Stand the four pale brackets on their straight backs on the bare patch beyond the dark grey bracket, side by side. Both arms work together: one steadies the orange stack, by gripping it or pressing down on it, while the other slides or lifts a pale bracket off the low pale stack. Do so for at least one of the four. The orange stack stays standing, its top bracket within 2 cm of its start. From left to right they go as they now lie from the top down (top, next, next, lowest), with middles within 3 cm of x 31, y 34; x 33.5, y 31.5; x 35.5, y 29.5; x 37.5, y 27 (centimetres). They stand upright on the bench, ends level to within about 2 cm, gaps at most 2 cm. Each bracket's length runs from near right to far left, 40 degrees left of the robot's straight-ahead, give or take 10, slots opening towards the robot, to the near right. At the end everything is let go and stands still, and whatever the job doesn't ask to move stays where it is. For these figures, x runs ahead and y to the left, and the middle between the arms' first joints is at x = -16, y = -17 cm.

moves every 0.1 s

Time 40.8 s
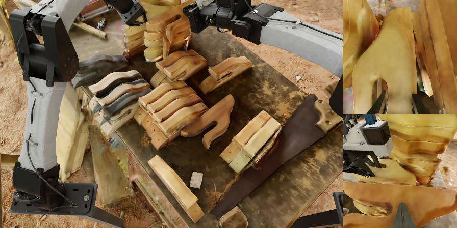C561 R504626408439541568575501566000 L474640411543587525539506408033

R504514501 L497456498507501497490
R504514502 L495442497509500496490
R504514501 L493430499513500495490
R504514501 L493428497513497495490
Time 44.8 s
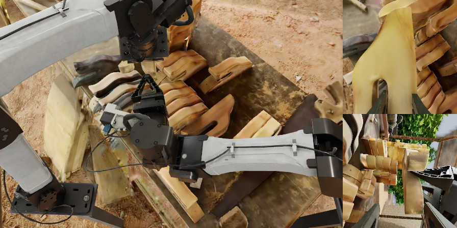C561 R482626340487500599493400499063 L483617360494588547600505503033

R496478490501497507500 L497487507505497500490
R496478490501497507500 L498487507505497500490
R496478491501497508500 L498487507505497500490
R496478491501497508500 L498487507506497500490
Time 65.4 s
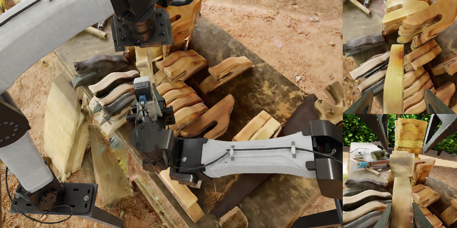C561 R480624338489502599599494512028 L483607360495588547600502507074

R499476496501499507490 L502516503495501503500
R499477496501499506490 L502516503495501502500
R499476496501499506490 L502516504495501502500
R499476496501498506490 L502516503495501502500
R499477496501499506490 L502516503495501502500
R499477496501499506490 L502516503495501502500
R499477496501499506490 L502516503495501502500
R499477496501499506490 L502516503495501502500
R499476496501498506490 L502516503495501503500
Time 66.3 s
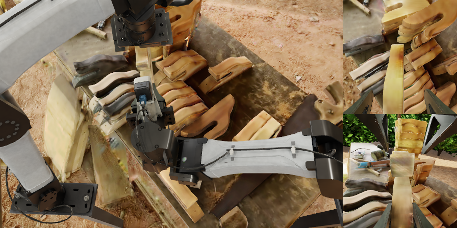C561 R480624338489502599599494512028 L483607360495589546600502506074

R499477496501499506490 L502513502496501502500
R499478496501499505490 L502508501
R499479496501499505490 L500503500
R499479496500499505490 L500503500
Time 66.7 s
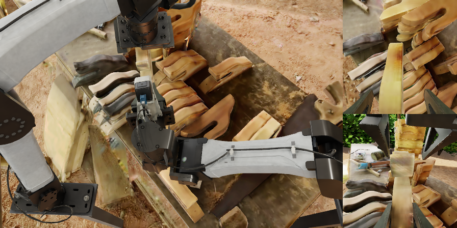C561 R480624338489502599599495512028 L484610361494590544600504505074

R499479496500499505490 L500503500
R499478496501499505490 L500503500
R499476496501499507490 L500503500
R499477496501499506490 L499503500
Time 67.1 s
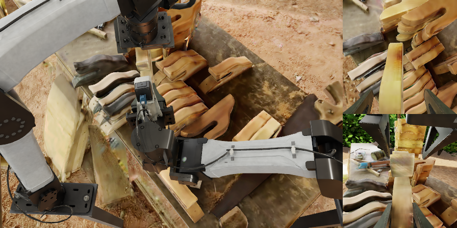C561 R480624338489502599599495512028 L484610361494590544600504505074

R499478496501499505490 L499503500
R499478496501499505490 L499503500
R499478496501499505490 L499503500
R499478496501499505490 L499503500
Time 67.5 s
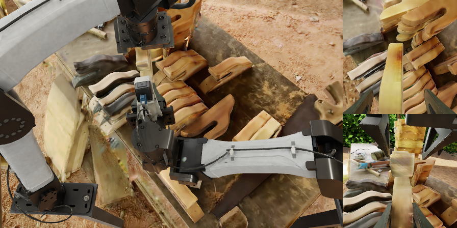C561 R480624338489502599599495512028 L484610361495590544600503506074

R499479496501499505490 L500502500
R499479496501499505490 L500502499
R499479496500499504490 L500502499
R499479496500499504490 L500502499
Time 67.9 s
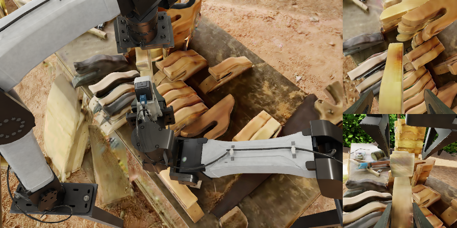C561 R480624338489502599599494512028 L484610361494590544600503506074

R499478496501499505490 L500502499
R499476496501499507490 L500502500
R499477496501499506490 L500502499
R499478496501499505490
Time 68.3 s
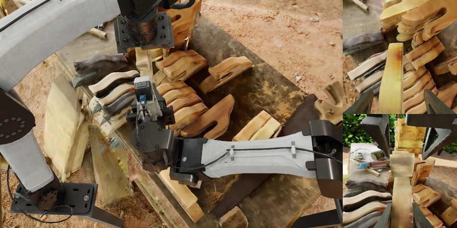C561 R480624338489502599599495512028 L484610361494590543600504506074

R499478496501499505490
R499478496501499505490
R499479496501499505490
R499479496501499505490
R499479496500499505490
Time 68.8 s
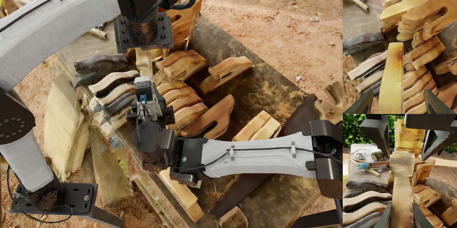C561 R480624338489502599599495512028 L484611361494590543600504506074

R499479496500499504490
R499479496501499505490
R499476496501499507490
R499477496501499506490
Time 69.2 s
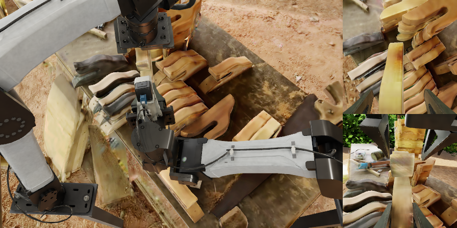C561 R480624338489502599599495512028 L484611361494590543600504506074

R499479496501499505490
R499479496501499505490
R499479496501499505490 L497502500
R499479496500499504490 L495505500
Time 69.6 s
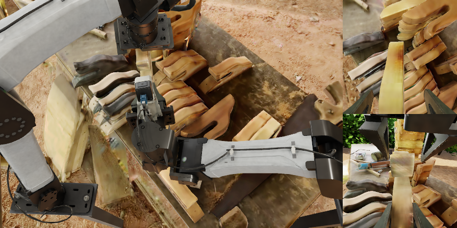C561 R480624338489502599599496512028 L484612361493590542600505505074

R499480496500499504490 L493505500
R499478496501499505490 L491501500
R499477496501499507490 L492494499502500498460
R499477496501499506490 L495487499503500497460
